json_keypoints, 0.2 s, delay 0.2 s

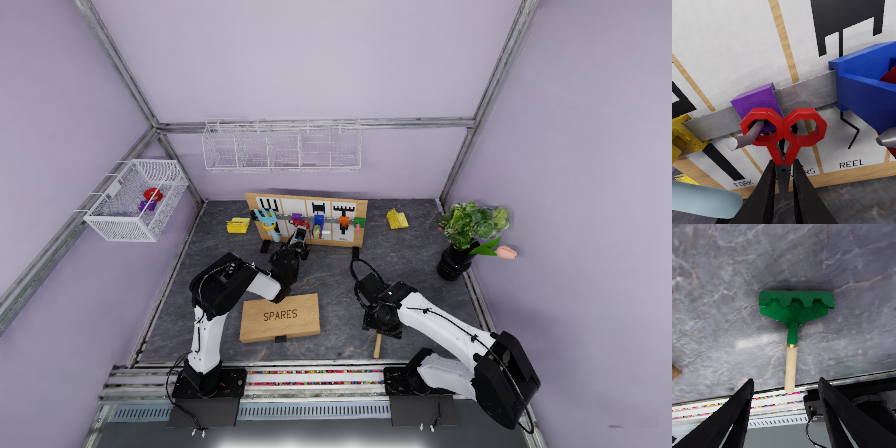R 133 -197 61, 3 3 -100, -25 -97 -4, 64. L 463 74 120, 100 -8 -3, -9 -94 -33, 17. Camera -120 -66 886, 63 0 -77, -1 -100 -1
{"right": {"points": [130.2, -200.8, 180.5, 144.0, -156.3, 62.2, 122.6, -237.4, 59.0]}, "left": {"points": [343.9, 84.3, 123.9, 461.8, 57.1, 113.9, 465.0, 91.9, 126.1]}}

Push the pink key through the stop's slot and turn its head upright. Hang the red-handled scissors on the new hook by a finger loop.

{"right": {"points": [126.6, -204.8, 177.4, 136.4, -163.7, 57.5, 114.0, -244.6, 57.3]}, "left": {"points": [343.7, 84.2, 123.7, 461.9, 60.1, 114.8, 464.6, 88.6, 124.8]}}
